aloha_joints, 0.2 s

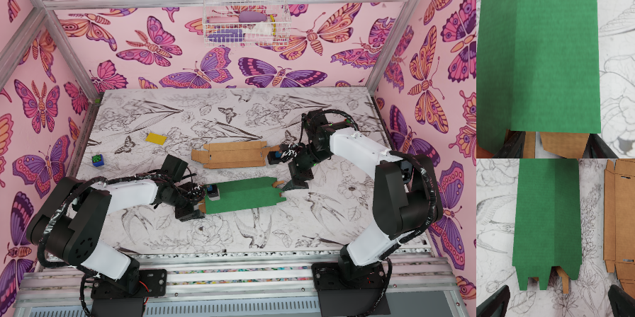R joints 14 92 61 -48 -34 -81, 282 -139 104, 1 58 -82, 99 11 9, 91. L joints -27 88 35 -17 24 54, 222 115 15, 9 -50 -86, -99 -11 -4, 59. Camera -156 9 877, 54 -2 -84, -4 -100 0
[-0.469, 1.541, 0.611, -0.300, 0.411, 0.937, 0.64, 0.244, 1.612, 1.073, -0.840, -0.589, -1.419, 1.00]

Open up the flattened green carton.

[-0.469, 1.539, 0.603, -0.311, 0.402, 0.933, 0.50, 0.244, 1.611, 1.073, -0.840, -0.589, -1.419, 1.00]
